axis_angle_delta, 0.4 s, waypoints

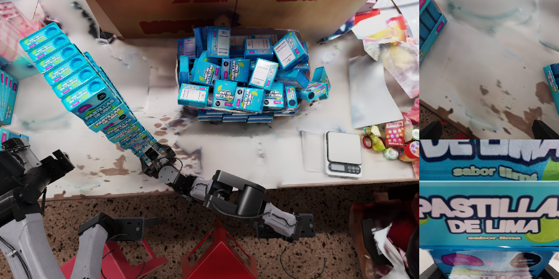R 275 185 51, 70 68 -23, 70 -72 0, 81. L 202 440 207, 54 33 -78, 53 -85 1, 91. Camera 61 -43 844, 31 0 -95, -2 -100 -1

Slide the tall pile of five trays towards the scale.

right position: -1.5 -2.8 0.3; rotation: -0.25 0.12 0.96 4.2; gripper: 6.4
left rotation: 0.51 0.40 -0.76 0.1; gripper: 9.2
